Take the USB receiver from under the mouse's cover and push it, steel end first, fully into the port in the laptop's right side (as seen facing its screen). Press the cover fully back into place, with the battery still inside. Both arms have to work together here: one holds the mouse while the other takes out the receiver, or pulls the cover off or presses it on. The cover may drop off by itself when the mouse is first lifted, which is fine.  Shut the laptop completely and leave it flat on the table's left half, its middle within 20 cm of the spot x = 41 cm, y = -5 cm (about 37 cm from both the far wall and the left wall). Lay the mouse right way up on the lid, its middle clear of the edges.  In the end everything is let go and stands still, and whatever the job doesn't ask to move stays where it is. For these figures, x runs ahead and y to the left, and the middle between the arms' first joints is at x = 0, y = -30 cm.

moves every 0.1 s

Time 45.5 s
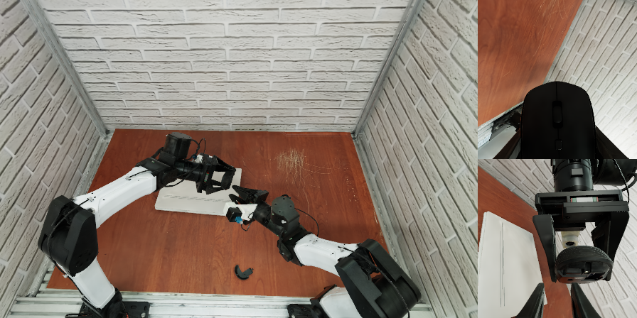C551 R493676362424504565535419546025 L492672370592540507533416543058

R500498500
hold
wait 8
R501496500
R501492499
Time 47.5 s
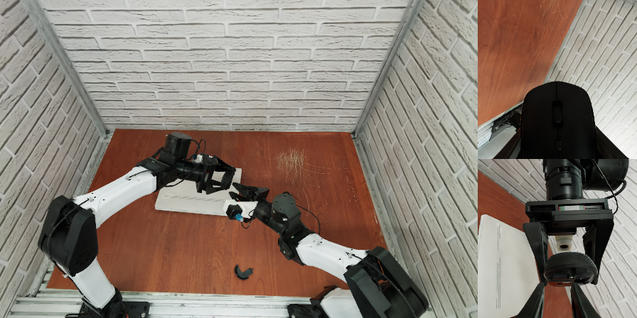C551 R494672362424504565536419546025 L492672370592540507533416543058

R500497500
R501496500
R501496500
R501496500
R501496500
R500496500
R500496500
R500496499
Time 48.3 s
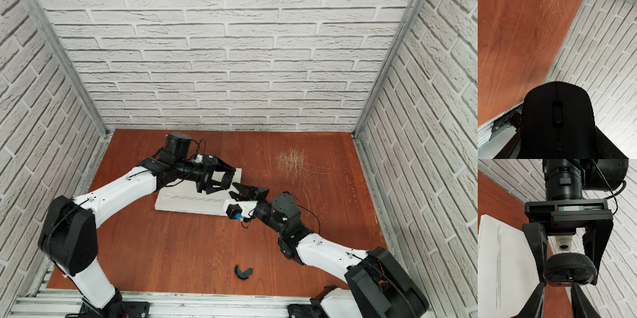C551 R494672362424504565536419546025 L492672370592540507533416543058

R501498499
R501498499
hold
hold
hold
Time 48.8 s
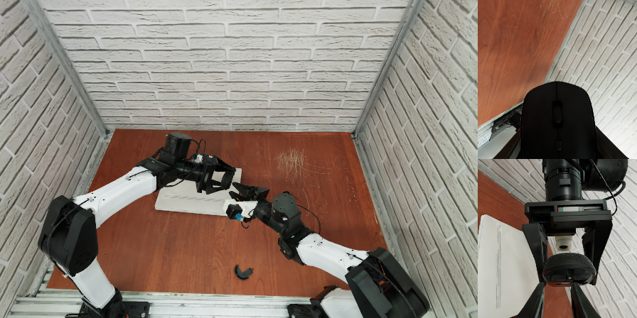C551 R494671361424504565535419546025 L492672370592540507533416543058

hold
hold
hold
hold
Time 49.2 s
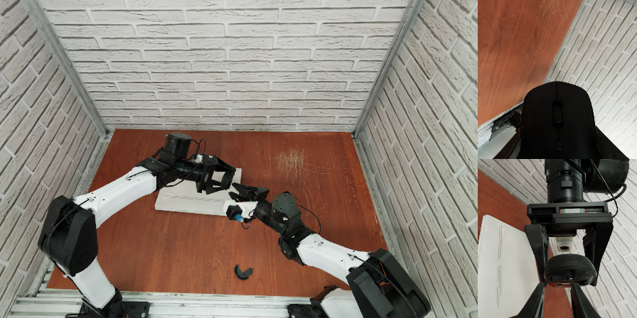C551 R493671361424505565534418546025 L492672370592540507533416543058

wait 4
R498499501
R497499502
R495499502
R494500502
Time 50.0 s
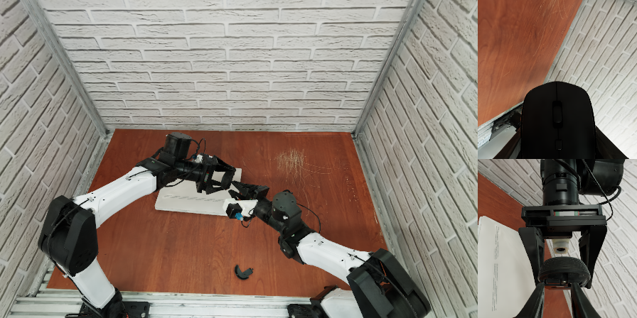C551 R493669362424503565535418545025 L492672370592540507533416543058

R493503502
R492505502
R492508503
R493510504
